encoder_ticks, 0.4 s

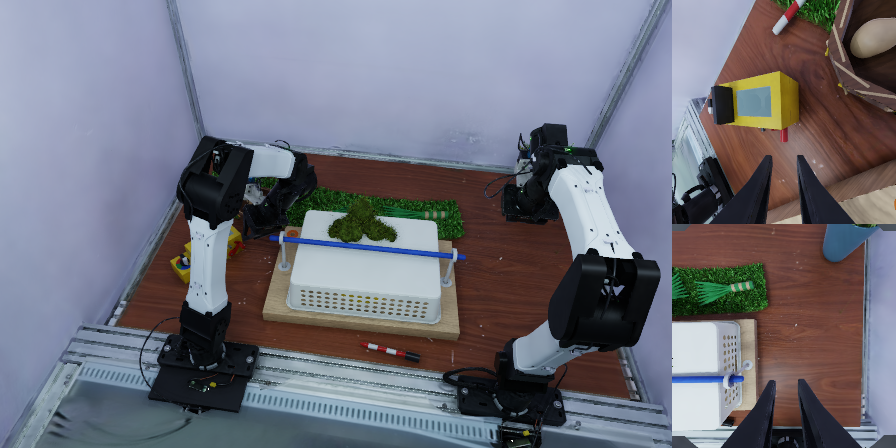R joints 2 74 76 -66 0 2, 292 -294 225, 43 0 -90, 0 -100 0, 26. L joints -19 110 76 -72 -30 -67, 294 292 72, -7 54 -84, 68 -59 -44, 28. Camera -440 -13 882, 70 9 -71, 15 -99 1
2071,2891,2913,1296,2049,2071,26,1833,3303,2908,1229,1707,1285,28

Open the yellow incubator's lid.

2071,2891,2913,1296,2049,2071,26,1808,2968,2636,1489,1489,1374,28
